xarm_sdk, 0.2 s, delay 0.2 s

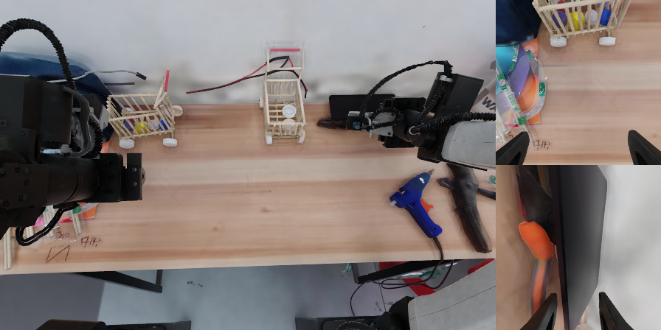R 443 -329 41, 75 0 -66, 66 0 75, 40. L 257 215 128, 45 0 -89, 0 -100 0, 94. Camera 57 4 545, 46 -3 -89, -3 -100 2
right.set_servo_cartesian([442.7, -328.8, 40.6, 131.3, -0.2, 90.1])
right.set_gripper_position(363)
left.set_servo_cartesian([257.5, 215.1, 128.5, 179.7, -26.6, 0.2])
left.set_gripper_position(850)

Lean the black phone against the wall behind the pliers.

right.set_servo_cartesian([447.6, -330.3, 43.2, 131.7, 0.2, 89.9])
right.set_gripper_position(365)
left.set_servo_cartesian([257.5, 215.0, 128.6, 179.7, -26.6, 0.2])
